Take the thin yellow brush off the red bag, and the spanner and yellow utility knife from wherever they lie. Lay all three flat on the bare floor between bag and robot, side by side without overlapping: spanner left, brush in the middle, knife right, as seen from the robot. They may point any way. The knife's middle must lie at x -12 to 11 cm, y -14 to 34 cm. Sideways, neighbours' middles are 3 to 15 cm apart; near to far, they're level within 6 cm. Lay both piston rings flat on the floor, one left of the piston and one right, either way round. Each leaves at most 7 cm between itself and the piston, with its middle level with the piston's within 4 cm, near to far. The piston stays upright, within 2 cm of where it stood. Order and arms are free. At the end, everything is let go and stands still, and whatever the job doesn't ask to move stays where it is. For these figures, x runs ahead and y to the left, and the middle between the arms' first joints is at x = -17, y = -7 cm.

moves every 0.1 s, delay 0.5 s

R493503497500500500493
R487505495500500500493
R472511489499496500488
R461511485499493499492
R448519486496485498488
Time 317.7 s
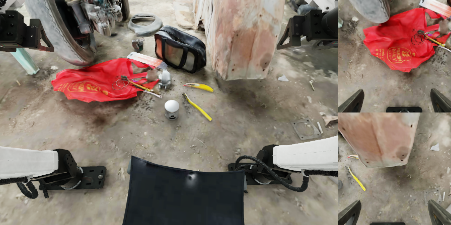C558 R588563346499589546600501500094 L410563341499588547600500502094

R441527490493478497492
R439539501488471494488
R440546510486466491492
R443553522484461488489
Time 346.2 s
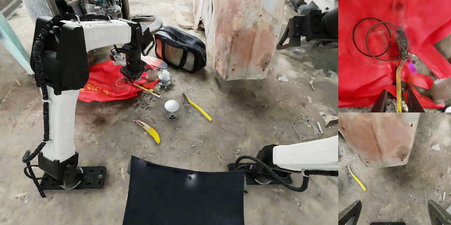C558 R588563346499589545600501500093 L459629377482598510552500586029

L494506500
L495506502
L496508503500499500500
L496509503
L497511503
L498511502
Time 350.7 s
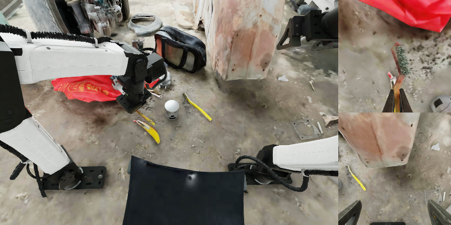C558 R588563346499589545600501500093 L465623329481598510568506573008

L510512505505497492493
L511508506504497493493
L509508504503497495493
L506507501501498496493
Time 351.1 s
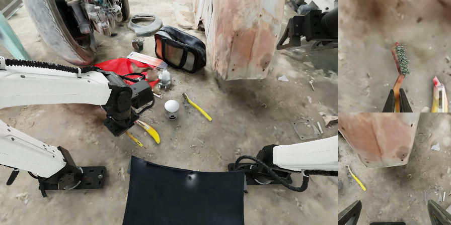C558 R588563346499589545600501500093 L455633315479597509568508573008

L505508501501498497493
L504508500500497497493
L504508500500497497493
L504508500500498497493
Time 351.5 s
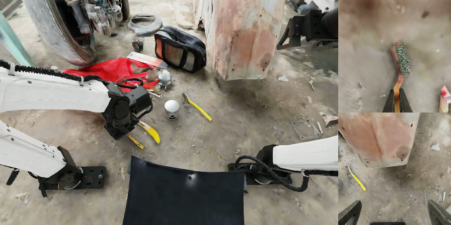C558 R588563346499589545600501500093 L456638316483598512568503573008

L504508500500498497493
L504508500500497497493
L504508500500498497493
L504508500500498497493
L504508500500498497493
L503504500500498497493
L502500500500498497493
L502500500500498497514
L502500500500497497510
L503493501501497497518
L505485502501498497510
L508471506502498496506
L510456509502498496500
L519445527502496497500
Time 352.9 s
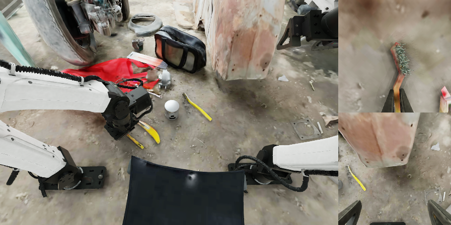C558 R588563346499589545600501500093 L455638316482598512568503573013

L524443540502494499500
L528457555501490503500
L528475561500488508500
L527489564500485511500
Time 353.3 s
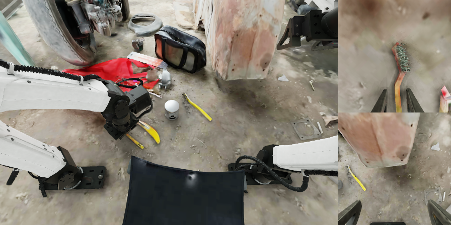C558 R588563346499589545600501500093 L456636316483598512568503573027

L527493567502483511500
L523496562503483510500
L519499555503485509500
L508505535501489509500
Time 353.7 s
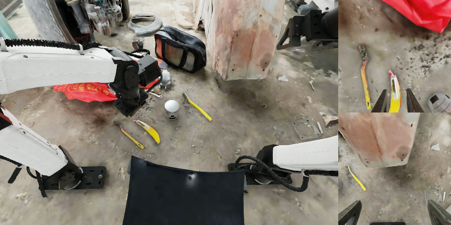C558 R588563346499589545600501500093 L467622333486598516563496578027

L501511519500492508500
L493511503499494507500
L492509499500496505500
L493504500501496503500
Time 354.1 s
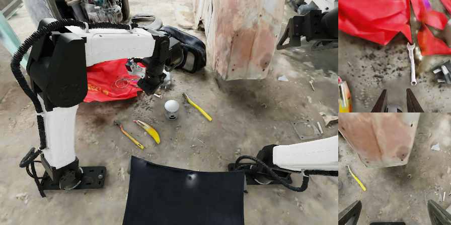C558 R588563346499589545600501500093 L480624358479596516552498585027

L494504500501497503500
L495502501501497503500
L496500501501497502500
L496500501501497503500
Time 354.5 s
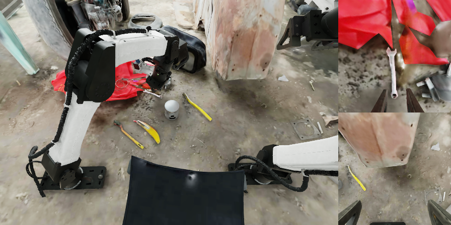C558 R588563346499589545600501500093 L483630365473595514547500588027

L496499501501497502500
L496499501501497502500
L496498501502497502500
L496498501502497502500
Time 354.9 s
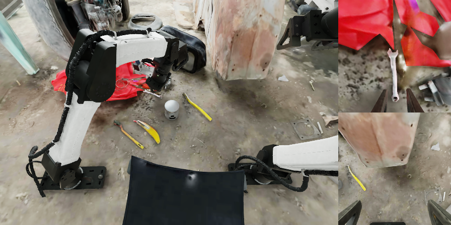C558 R588563346499589545600501500093 L483631365473595513547501588027

L496498501502497502500
L496498500501497502500
L496498500501497502500
L496498500501498502500
L496498500
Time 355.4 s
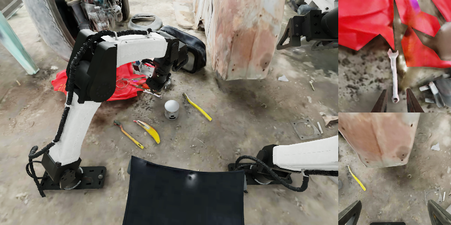C558 R588563346499589545600501500093 L483632365472595513546501589027

L496498500
L496498499
L497498499
L497498499
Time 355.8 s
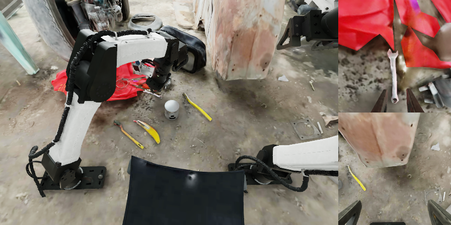C558 R588563346499589545600501500093 L483632365472595514546501589027

L497498499
L498498499
L498498499
L498498499
L498498499
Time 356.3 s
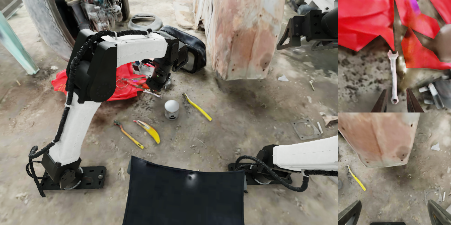C558 R588563346499589545600501500093 L482632365472595514545500589027

L498498499
L498498499
L498498499
L498499499
L499499498
L497501499
L495503499
L493506499499499501500
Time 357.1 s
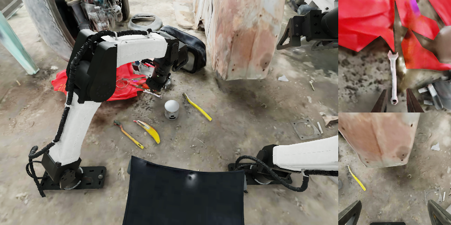C558 R588563346499589545600501500093 L482631366471595514544500590027

L493506499
L495506501
L496506503
L496507504501499499500
L497505505
L500506505502499498500
L501508504
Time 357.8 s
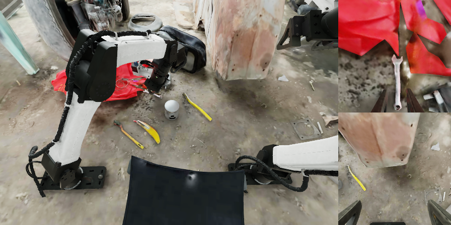C558 R588563346499589545600501500093 L480633365469594512543502590027

L503508503
L503509503
L503511503
L502511503
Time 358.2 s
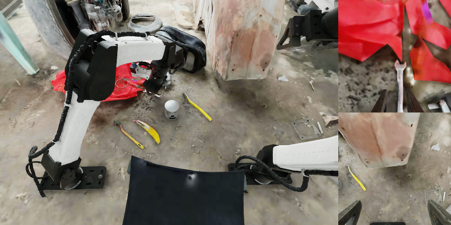C558 R588563346499589545600501500093 L478635365468594511542503591027

L503512503
L502514502
L502514502
L500500500500500500500
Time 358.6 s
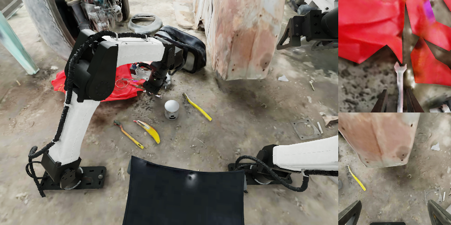C558 R588563346499589545600501500093 L478636365469594512542503591027

hold
hold
hold
L500500500500500500472
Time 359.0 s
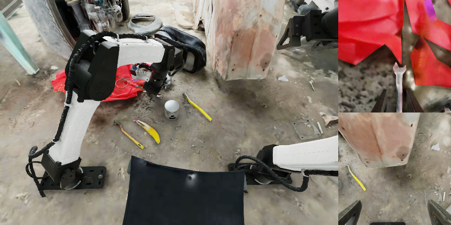C558 R588563346499589545600501500093 L478638365469594512542502591027

L500500500500500500472
L500500500500500500491
L500500500500500500493
L500500500500500500493
L500500500500500500493
hold
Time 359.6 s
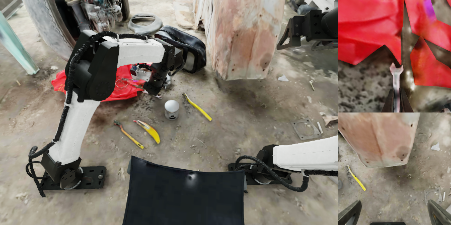C558 R588563346499589545600501500093 L478638365469594513542502591008

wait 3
L500493500
L500486500
L496473490500501500493
L493460481500503499493
L485451460501506499493
L480443442502509498493
L477447430503513497493
L479457429504516496493
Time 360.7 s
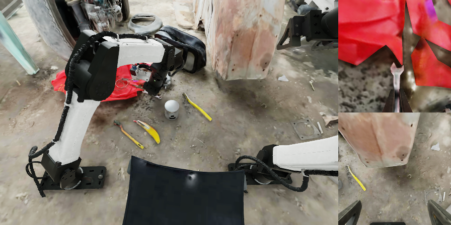C558 R588563346499589545600501500093 L478638365468594512542503591007

L472475431504518496493
L467487437504518495493
L460501448504517495493
L458510458505517494493
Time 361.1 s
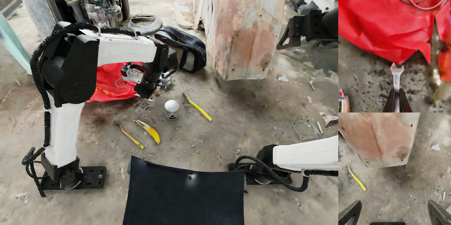C558 R588563346499589545600501500093 L470628351466594510544506589007

L463519472505515494493
L469524482504513494493
L483525495505510494493
L491525502505508494493
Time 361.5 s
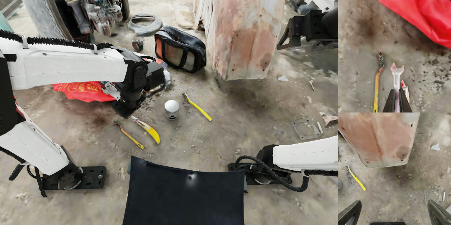C558 R588563346499589545600501500093 L457622326468594514557507582007

L502520507506507494493
L508515511506506494493
L511511512506504494493
L510510511505504495493
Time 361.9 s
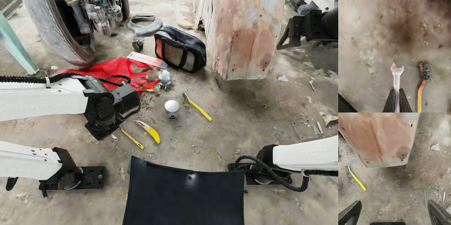C558 R588563346499589545600501500093 L441629312470594517565507576007

L507510508504503496493
L506509507503503497493
L506507506503503497493
L505507506503503497493
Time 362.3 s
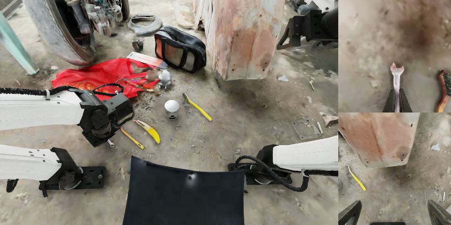C558 R588563346499589545600501500093 L438636311472594518568506573007

L505507505502503497493
L504507504502503497493
L505506503502503497493
L505507503502502497493
